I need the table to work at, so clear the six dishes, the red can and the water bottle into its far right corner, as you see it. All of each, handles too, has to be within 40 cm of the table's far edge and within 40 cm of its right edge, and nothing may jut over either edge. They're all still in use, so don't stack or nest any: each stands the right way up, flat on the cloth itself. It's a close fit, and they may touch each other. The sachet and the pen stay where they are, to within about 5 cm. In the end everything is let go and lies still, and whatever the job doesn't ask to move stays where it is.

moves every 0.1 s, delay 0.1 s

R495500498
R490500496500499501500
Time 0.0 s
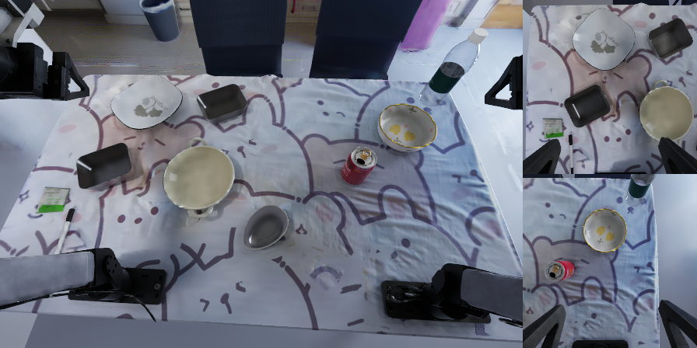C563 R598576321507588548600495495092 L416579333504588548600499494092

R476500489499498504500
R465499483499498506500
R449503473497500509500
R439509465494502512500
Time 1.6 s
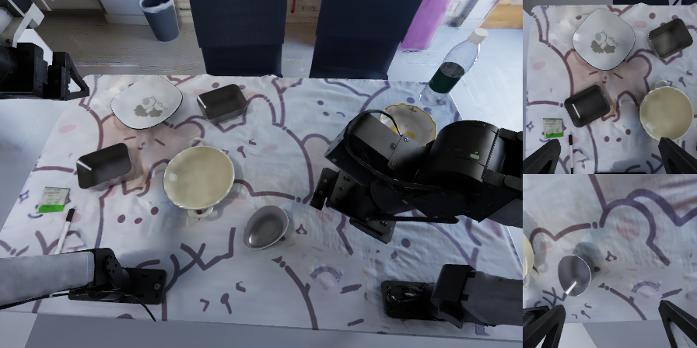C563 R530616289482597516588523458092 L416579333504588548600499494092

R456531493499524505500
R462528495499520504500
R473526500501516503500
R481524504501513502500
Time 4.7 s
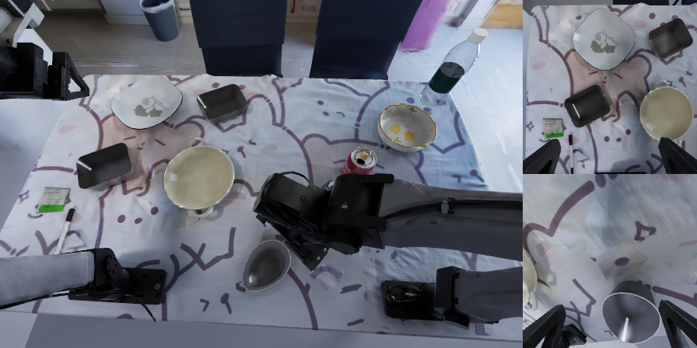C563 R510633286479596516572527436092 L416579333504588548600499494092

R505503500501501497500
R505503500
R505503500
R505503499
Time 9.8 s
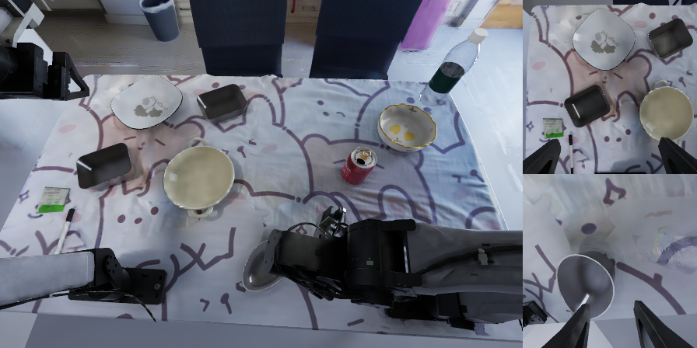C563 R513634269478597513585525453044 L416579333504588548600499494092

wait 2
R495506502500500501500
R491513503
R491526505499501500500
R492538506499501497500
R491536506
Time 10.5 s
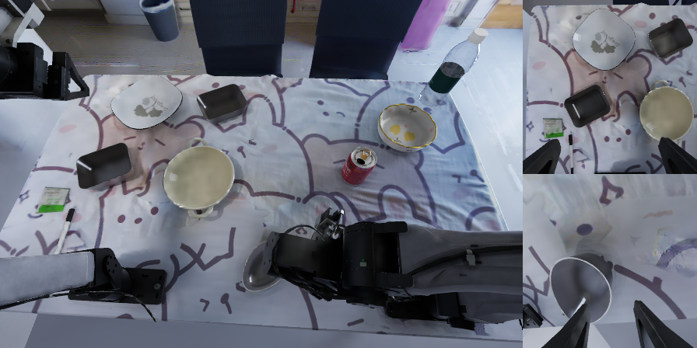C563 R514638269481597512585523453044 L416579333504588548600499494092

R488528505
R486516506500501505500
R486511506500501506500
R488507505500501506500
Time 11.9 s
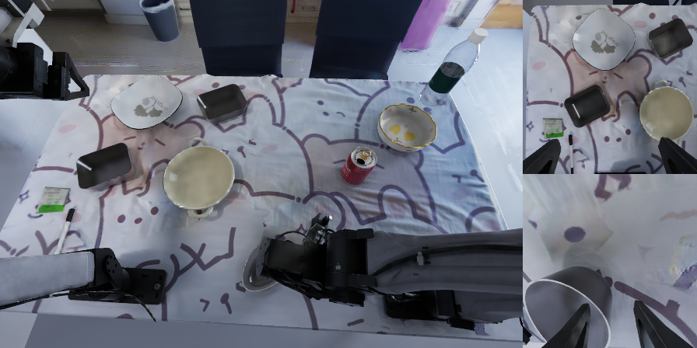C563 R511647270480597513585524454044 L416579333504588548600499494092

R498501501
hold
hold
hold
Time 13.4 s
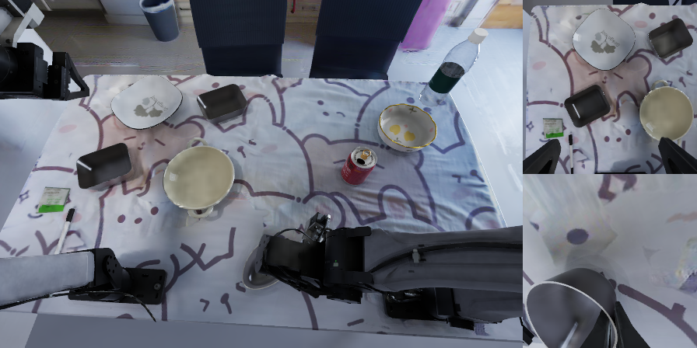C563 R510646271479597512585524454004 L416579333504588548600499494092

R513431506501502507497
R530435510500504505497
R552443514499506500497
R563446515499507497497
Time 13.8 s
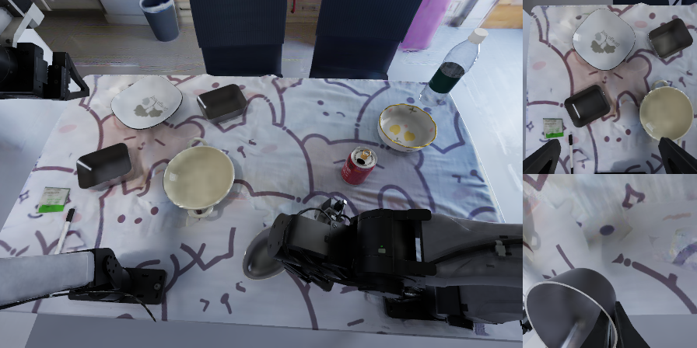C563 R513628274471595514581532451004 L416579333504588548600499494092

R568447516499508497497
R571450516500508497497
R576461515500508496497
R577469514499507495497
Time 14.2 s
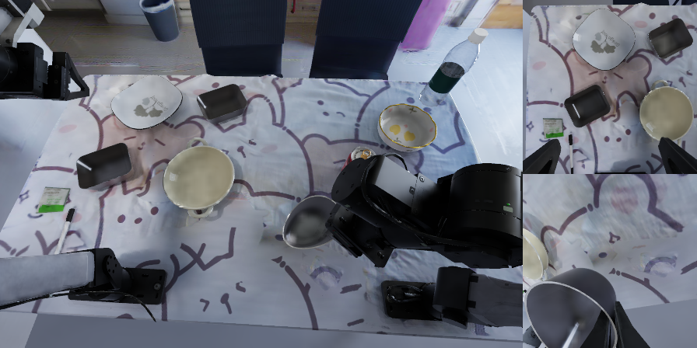C563 R533613282472594519573533440004 L416579333504588548600499494092

R577477514499507496497
R574480514500506496497
R570486514500504497497
R566489515501502497497
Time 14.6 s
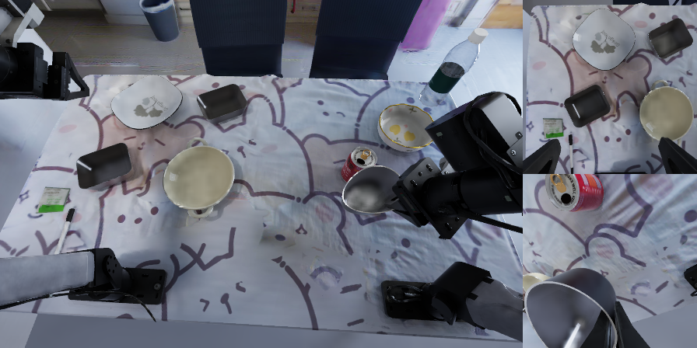C563 R559607292481595523560530426004 L416579333504588548600499494092

R563493518501500498497
R560495521501498498497
R559500525502498499497
R559505529503498500497
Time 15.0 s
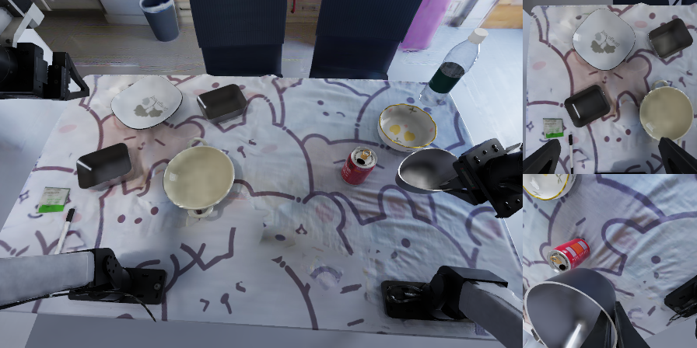C563 R584608299488596524547526416004 L416579333504588548600499494092

R559510532504499499497
R561512538507501498497
R561520540508502497497
R562527540509503496497
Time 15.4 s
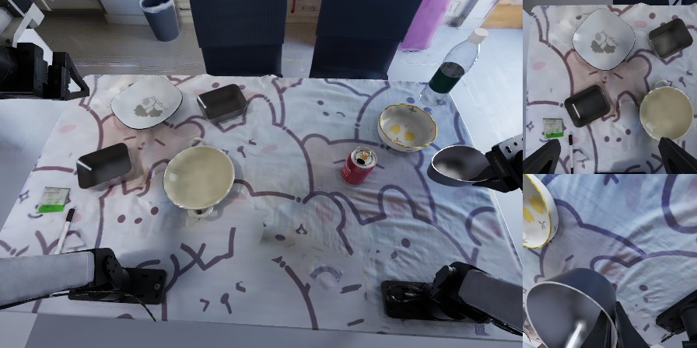C563 R604616305487598518540521411004 L416579333504588548600499494092

R557532538508503496497
R551536535507503497497
R543533530507502497497
R537529526507502497497
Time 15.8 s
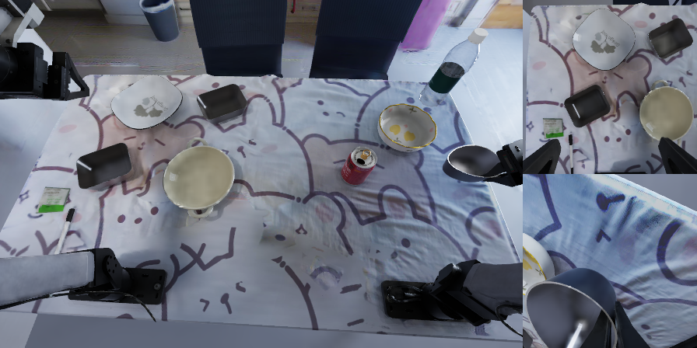C563 R622630313488598519534521408004 L416579333504588548600499494092

R527522521507501496497
R518520517506501497497
R510515512505500498497
R505512508504500499497
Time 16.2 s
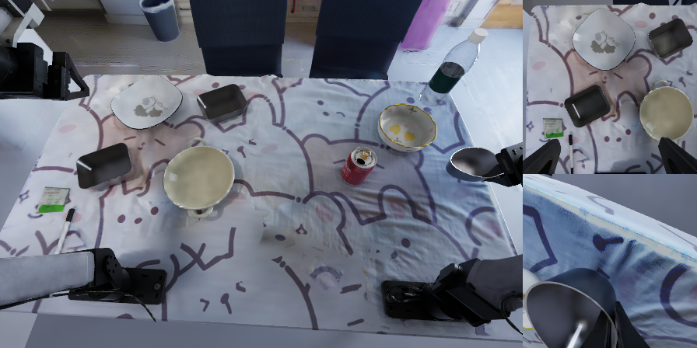C563 R630639317491597521532523408004 L416579333504588548600499494092

R503506507503500499497
R501502506503500500497
R500500505
R499499504
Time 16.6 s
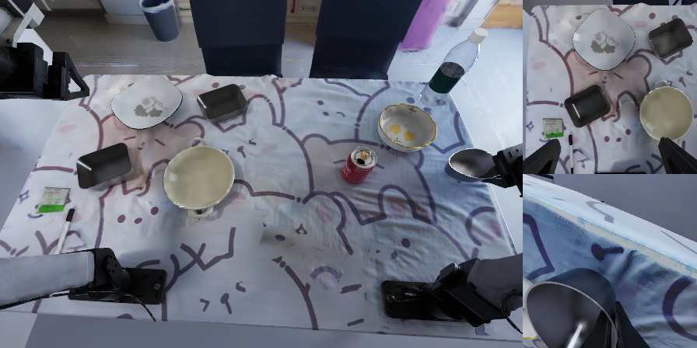C563 R631641318492597523532524408004 L416579333504588548600499494092

R499499503
R498500503
R498500503
R498499503
R498499503
R498499503
R498500503
R498500503
R498500503
R498499503
R498499503
R498500502
R499500502
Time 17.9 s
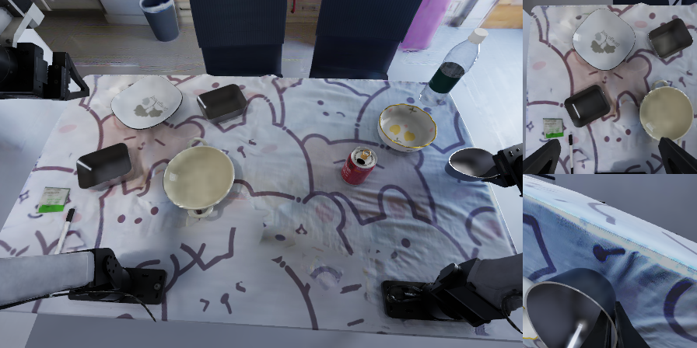C563 R631641319492597523532525409004 L416579333504588548600499494092

R499500502
R499500502
R499500502
R499499502
R499499502
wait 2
R500501500500499499497
R500502499499498499497
R499505498498497498497
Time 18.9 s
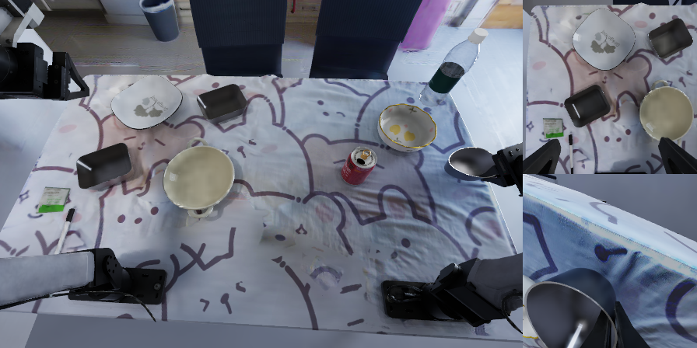C563 R631641319492597524533525409004 L416579333504588548600499494092

R499508497497497498497
R500511497496497497497
R501512497496497496497
R502511497496497496497
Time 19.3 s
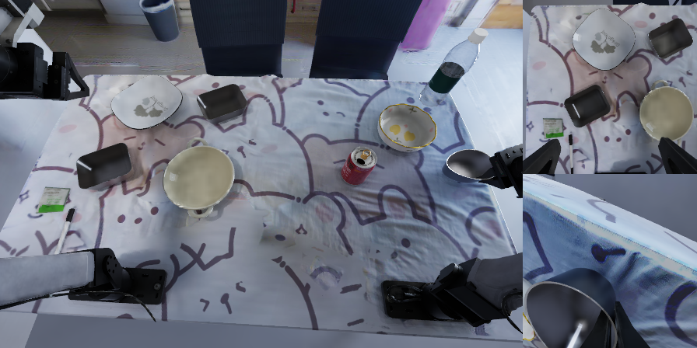C563 R630643319491597523534525409004 L416579333504588548600499494092

R502509498497498496497
R502507499498498496497
R502505499498499497497
R502504499498499497497
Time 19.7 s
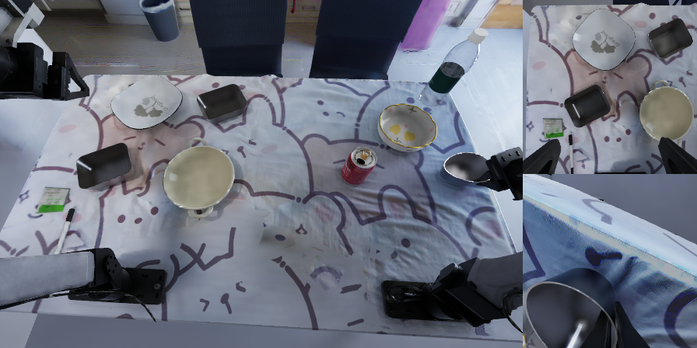C563 R631646318491597522535524409004 L416579333504588548600499494092

R502503499498499497497
R501502498497499497497
R501502498497499497497
R501502498497499497497
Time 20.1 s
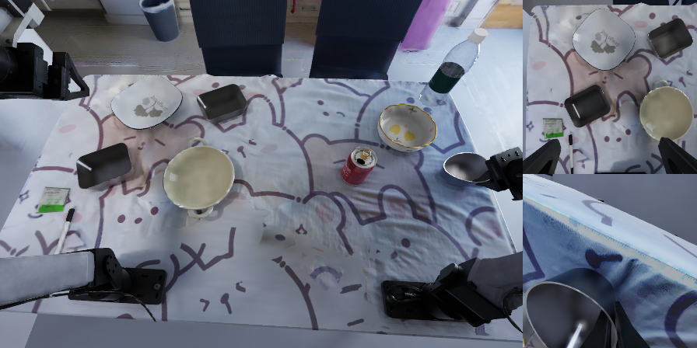C563 R631646318492597523535524409004 L416579333504588548600499494092

R500502498497499497497
R500501498497499497497
R500501498497499498497
R500501498497499498497
R500501498497499498497
R500501498498499498497
R500501498498499498497
R500501499498499498497
R500501499498499498497
R500501499498499498497
R500501499498499498497
R499501499498499498497
hold
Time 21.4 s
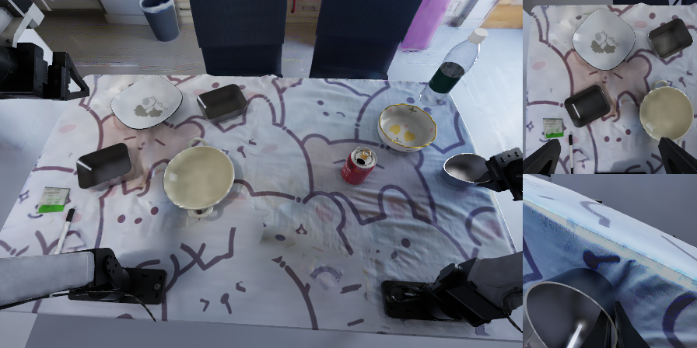C563 R631646318493597521535522409004 L416579333504588548600499494092

hold
hold
hold
R500500499499500500531
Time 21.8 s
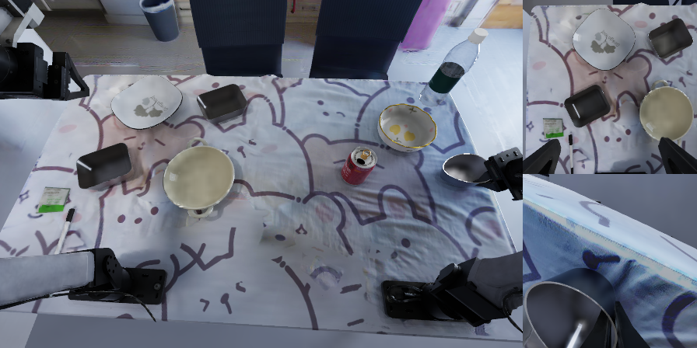C563 R631647318494598521536521409004 L416579333504588548600499494092

R500500499500500500531
R500500499500500500521
hold
hold
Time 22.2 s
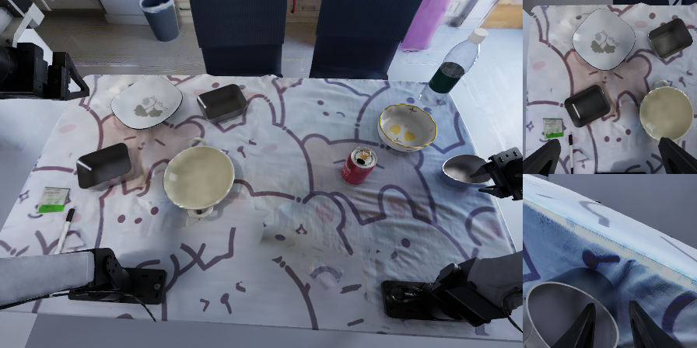C563 R631647318494598520536521409034 L416579333504588548600499494092

hold
R500491499
R501482499501500499500
R502460497502501498500
R503439496504502496500
R500432496505500495500
R493438493503498495500
R474451489501490495500
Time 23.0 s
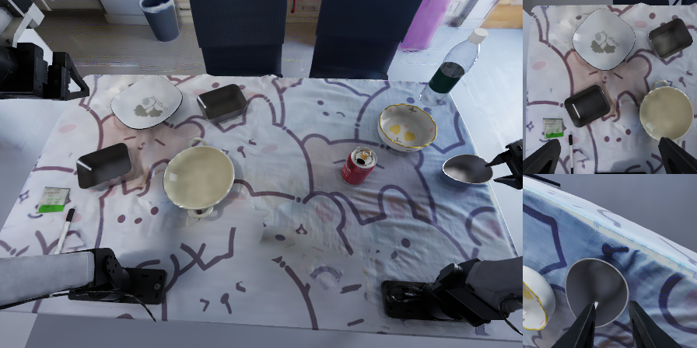C563 R632632319499597526538524410034 L416579333504588548600499494092

R460457489500484493500
R444459493504474488500
R437462493506468484500
R434480489506464483500
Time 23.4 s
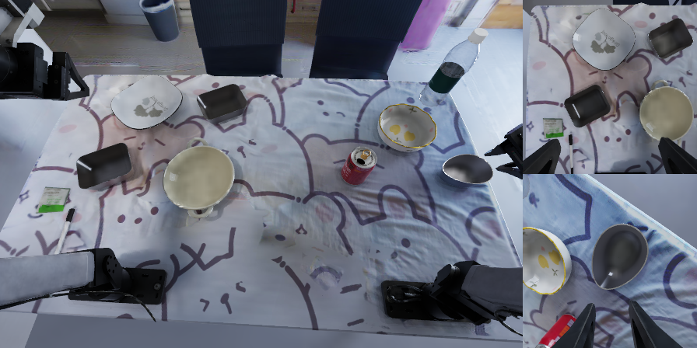C563 R619619319503595531557524421034 L416579333504588548600499494092

R436495488505463482500
R441502492508462482500
R446500500512462481500
R448494510518463482500
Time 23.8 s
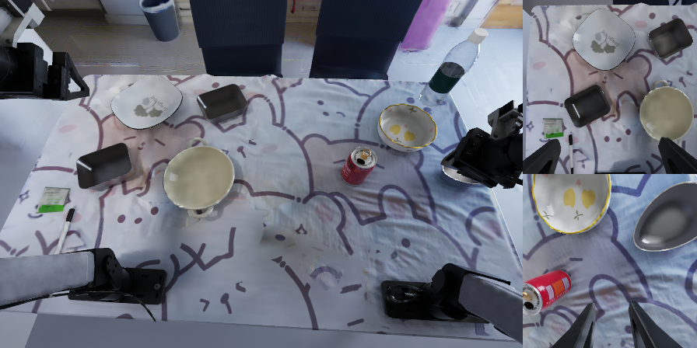C563 R594618314503593536588515454034 L416579333504588548600499494092

R447491515522463483500
R448489519523466486500
R450486521524470489500
R455486523522475492500
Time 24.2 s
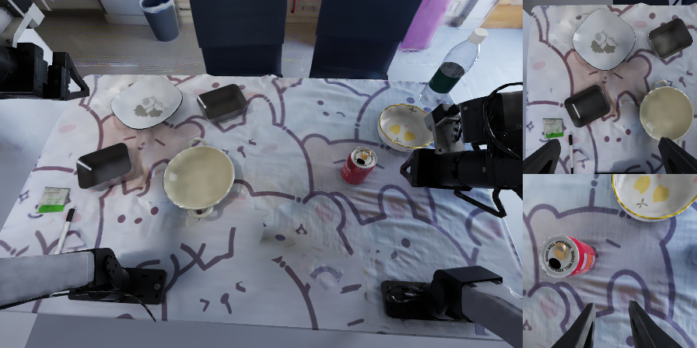C563 R574620314496587549600505498034 L416579333504588548600499494092

R459488522519479495500
R470493522516486497500
R478500523512492498500
R488503521509497499500
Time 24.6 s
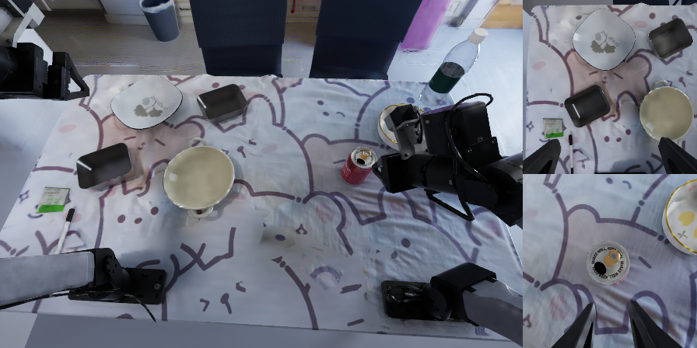C563 R561621317488581557597498523034 L416579333504588548600499494092

R493501520508499500500
R496494517508500501500
R497491514508501502500
R498490511507501502500
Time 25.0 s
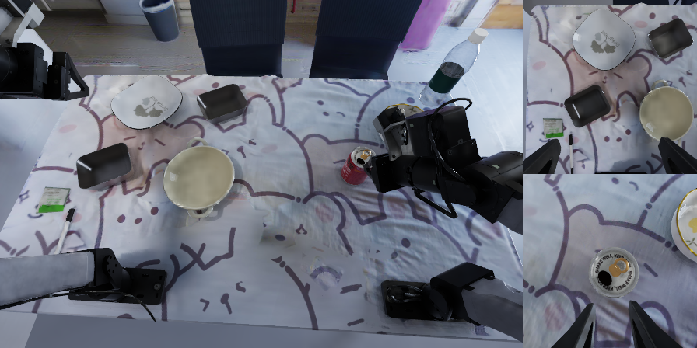C563 R559625319488580558597496525034 L416579333504588548600499494092

R498491509506501501500
R499490509505501501500
R499490509505501501500
R498491508505501501500
R498490508505501501500
R498490509505501501500
R498490509505501501500
R498490509505501501500
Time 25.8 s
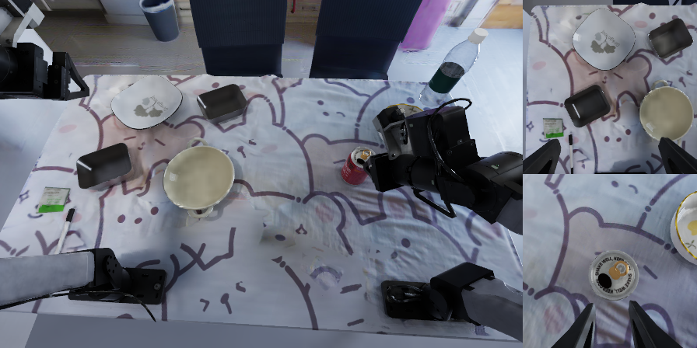C563 R559625320488580559597496525034 L416579333504588548600499494092

R498490508505501502500
R498490508505501502500
R498490508505501502500
R498490508505501502500
R498490509505501502500
R498491508505501502500
R499492506504501501500
R499493505503501501500
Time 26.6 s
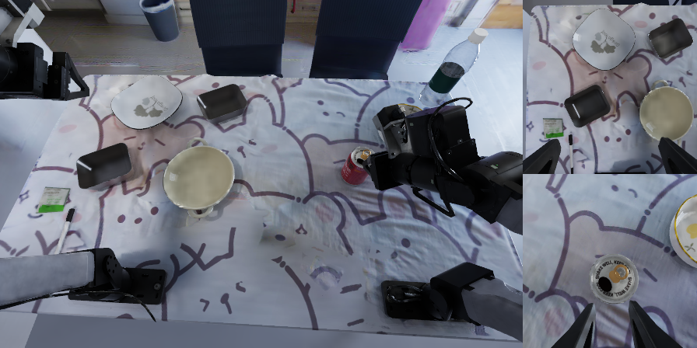C563 R559624321488579561597496525034 L416579333504588548600499494092

R500493504
R500494504
R500494504
R500494504
R499494504
R500494504
R500494504503500501540
R500494504503500501540
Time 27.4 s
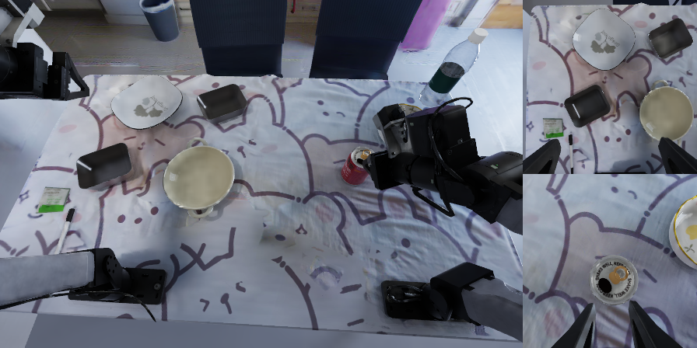C563 R559624321488578561597496525034 L416579333504588548600499494092

R500494504502500501539
R499495503502500501519
R499495502502500500510
R499495502
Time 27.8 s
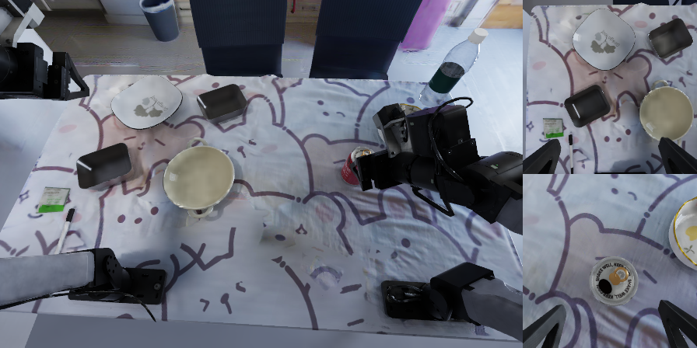C563 R559624321487578561597496525092 L416579333504588548600499494092

R500495503
R500495503
R498499508
R496503513503500501500
R495514517501500501500
R496523518499501500500
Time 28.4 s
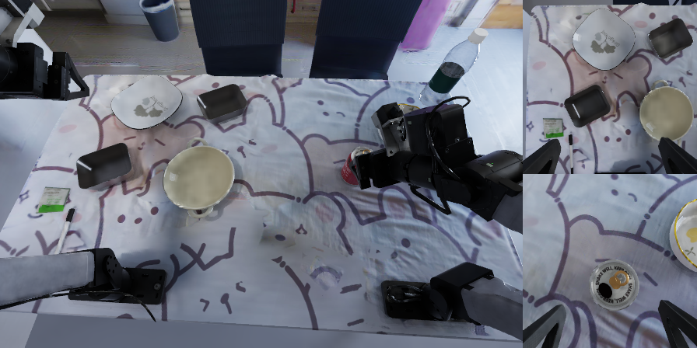C563 R558625323487578562597496525092 L416579333504588548600499494092

R497526516
R496524515
R497516514503500502500
R497512514504500502500
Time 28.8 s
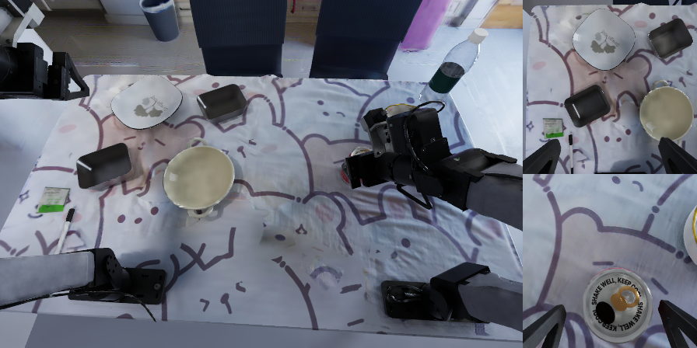C563 R557634326489580559597496525092 L416579333504588548600499494092

R497507513504499502500
R497505511504499502500
R499503509503500501500
R500502506
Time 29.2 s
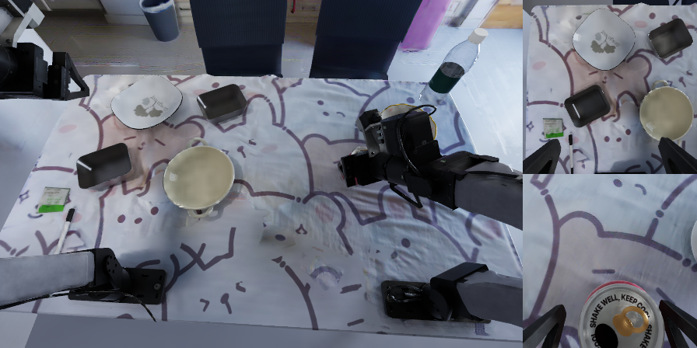C563 R556636329488578561597496525092 L416579333504588548600499494092

R500501504
R501501503
R501502502
R501502502
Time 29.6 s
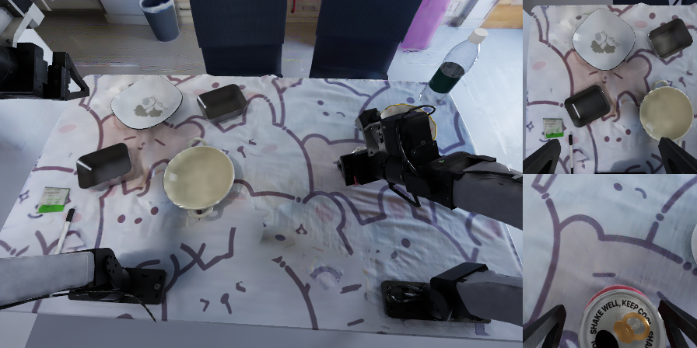C563 R555636330487577562597496525092 L416579333504588548600499494092

R501502502
R502502501
R502502501
R502502501
R501502501
R502502501
R502502501
R502502501
R502502501
R502502501
R502502501
R502502501
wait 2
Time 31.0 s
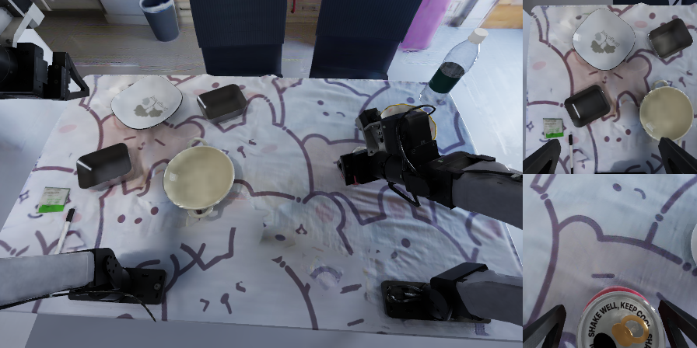C563 R555637330488577562597496525092 L416579333504588548600499494092

hold
hold
hold
R499501499500499501460
R499501499500499501460
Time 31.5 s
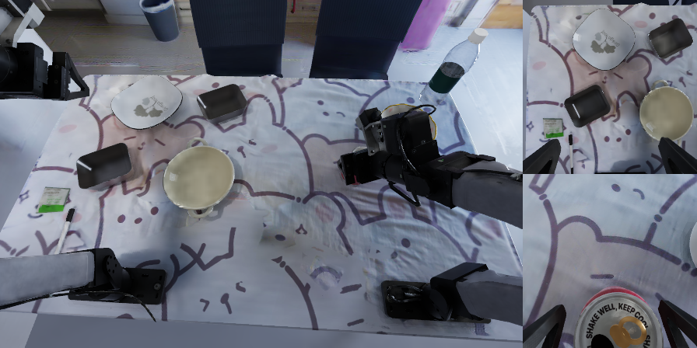C563 R556637331488577563597495524082 L416579333504588548600499494092

R499501499500499501460
R499501498500499501460
R499500499500500500460
R499501498500500500460
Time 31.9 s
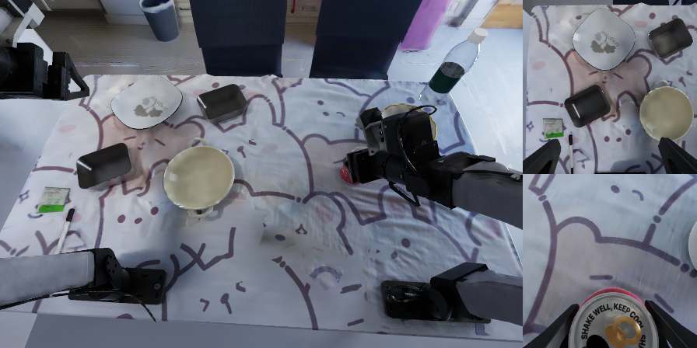C563 R556637331488577563597495524064 L416579333504588548600499494092

R499491499
R498482499501499501490
R498464499503499502490
R498446500504499503490
R501455513502500503490
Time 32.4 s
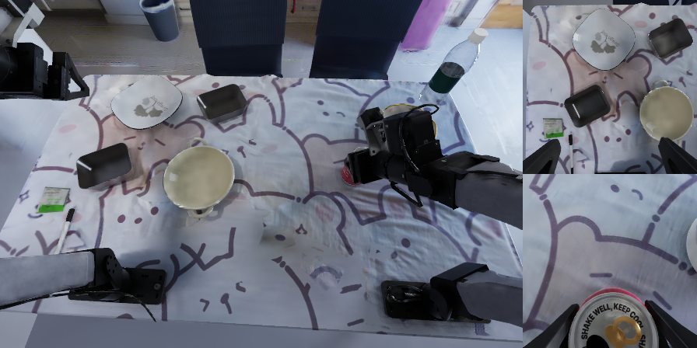C563 R556634330488576563597495524064 L416579333504588548600499494092

R506476521497500502490
R514495533493502500490
R517500541493502500490
R505492548497503501490
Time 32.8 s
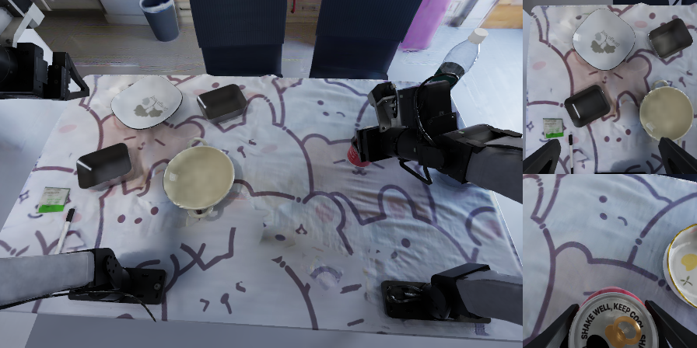C563 R560627340490577563598496520064 L416579333504588548600499494092

R493485551501503501490
R483486550501504500490
R482489550501507500490
R493491555500510500490
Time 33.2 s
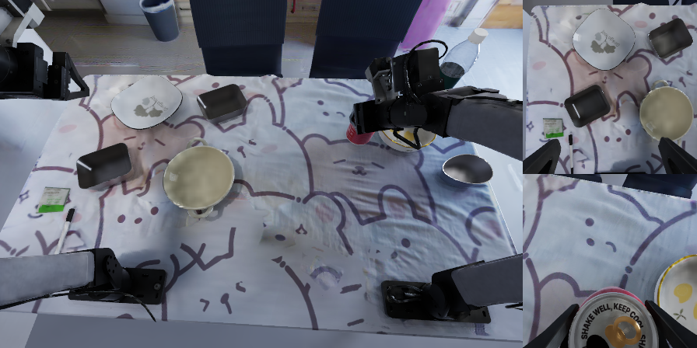C563 R561626357493577563599496516064 L416579333504588548600499494092

R505492560500513500490
R522493561500515499490
R535494559500516499490
R548496544499515499490
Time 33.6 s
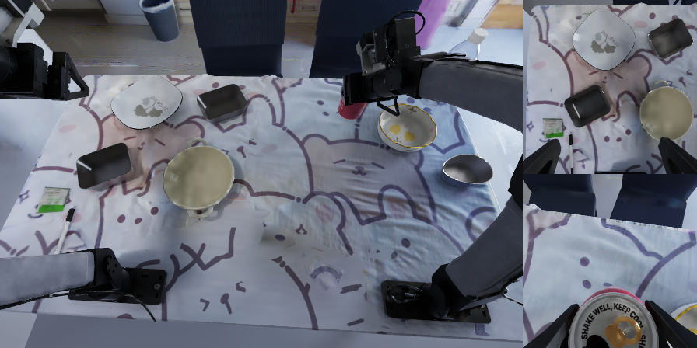C563 R560626377498576565600496508064 L416579333504588548600499494092

R552496530498513499490
R552497518498511500490
R550497516498509500490
R542497526498508500490
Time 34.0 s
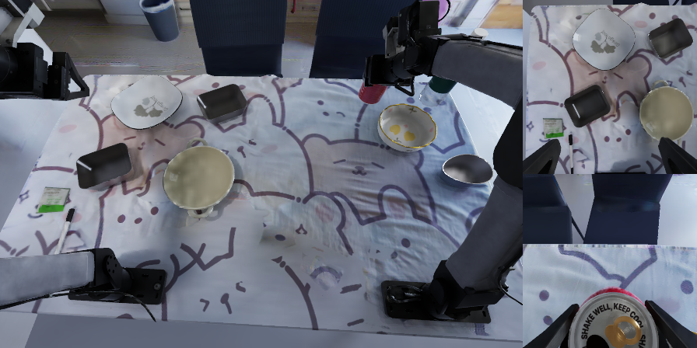C563 R578625388507576565600496493064 L416579333504588548600499494092

R534497537498506500490
R523500541499504500490
R516504536498502500490
R509513522496501501490
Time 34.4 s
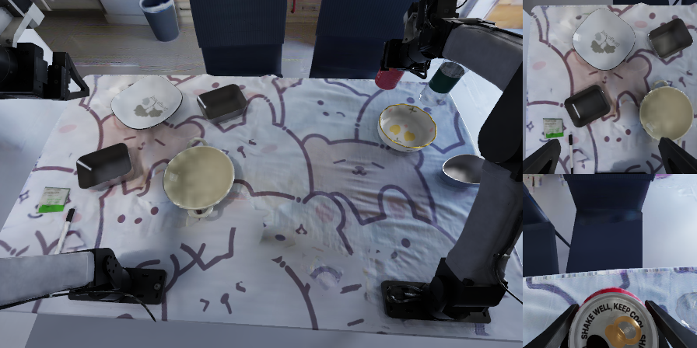C563 R591625401513575565599496485064 L416579333504588548600499494092

R505518513496501501490
R501518502496500501490
R499513500
R498505500
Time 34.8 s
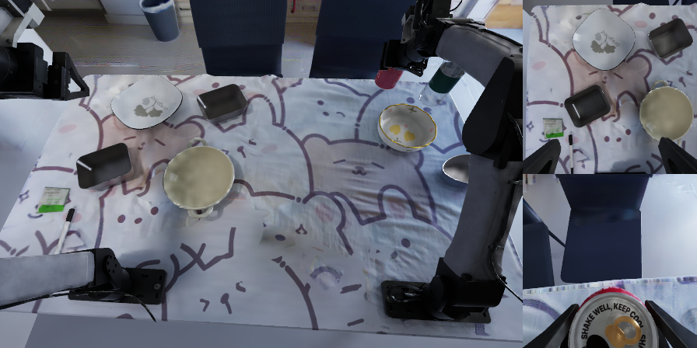C563 R593630406514576563598495483064 L416579333504588548600499494092

R498503500
R498503500
R498503500
R498503500
R499503500
R499502500
hold
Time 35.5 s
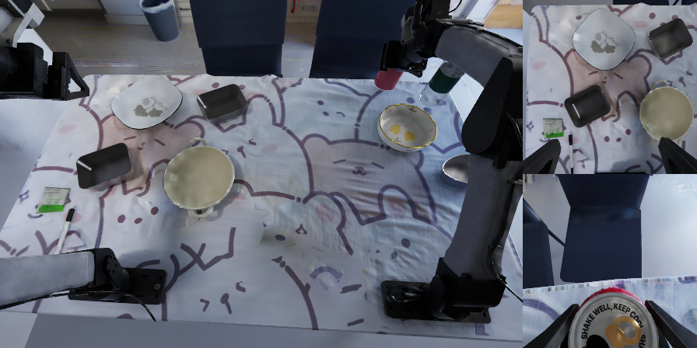C563 R593631406514577563598495483064 L416579333504588548600499494092

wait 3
R500503500
R502507500
R503510500
R503513500
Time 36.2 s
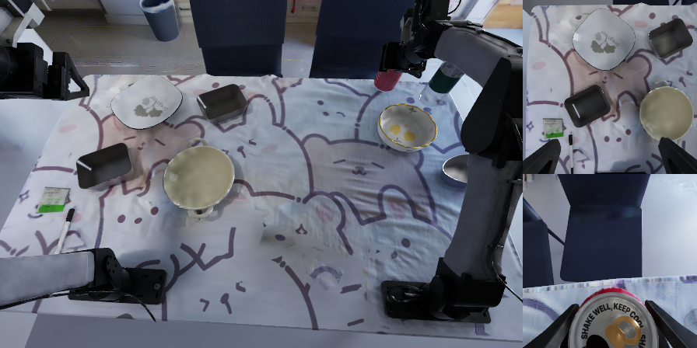C563 R593632406514577562599496484064 L416579333504588548600499494092

R503513500
R501512501
R500508502
R500505502
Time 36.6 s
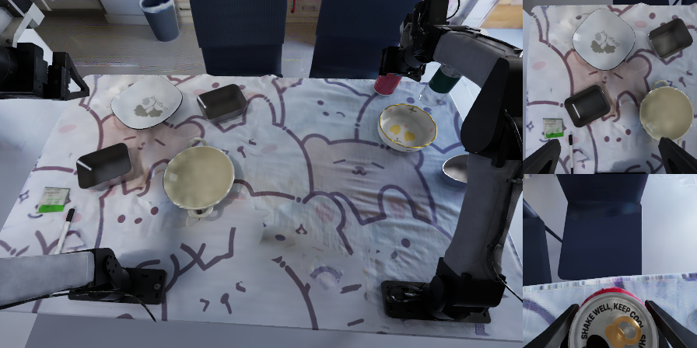C563 R594636406514578561598496483064 L416579333504588548600499494092

R500504502
R500504501
R500503501
R500503501
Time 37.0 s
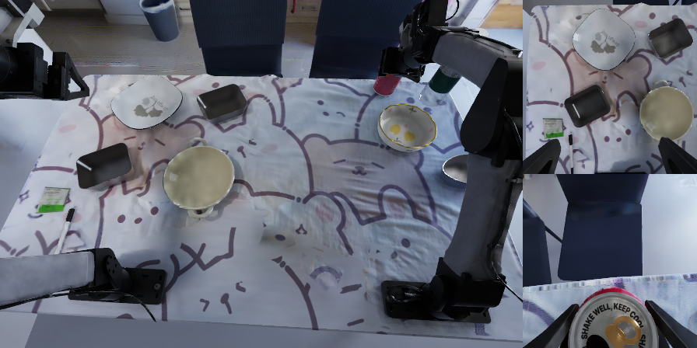C563 R594636406514578562598496483064 L416579333504588548600499494092

R500503501
R500502501
hold
hold
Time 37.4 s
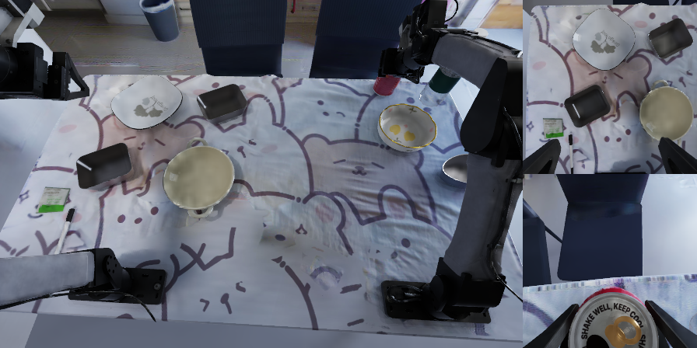C563 R594637406514577562599496483064 L416579333504588548600499494092

hold
hold
hold
hold
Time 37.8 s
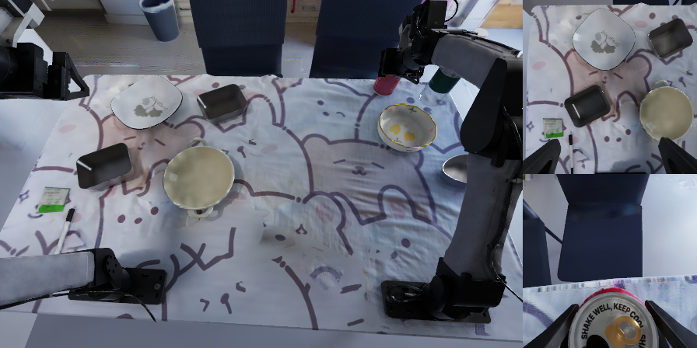C563 R594637406514577562599496483064 L416579333504588548600499494092

hold
hold
R500500499499500501522
R500500499499500501522
